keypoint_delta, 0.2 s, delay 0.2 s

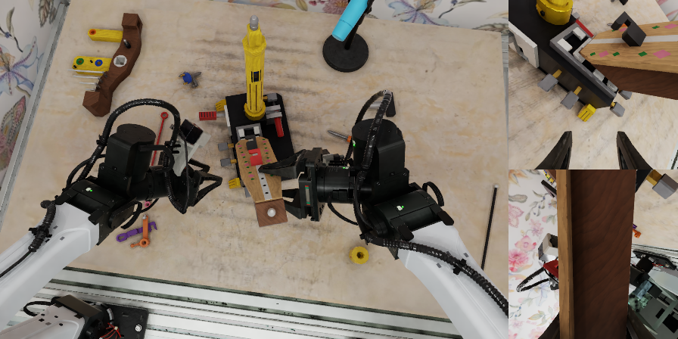R 19 564 124, -93 35 11, 14 62 -77, 45. L -90 663 161, 72 65 26, 62 -43 -65, 42. Camera 764, -1 97 25, 100 1 0

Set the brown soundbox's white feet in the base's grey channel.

R500507502506527464494472533 L500500500497502503503498498
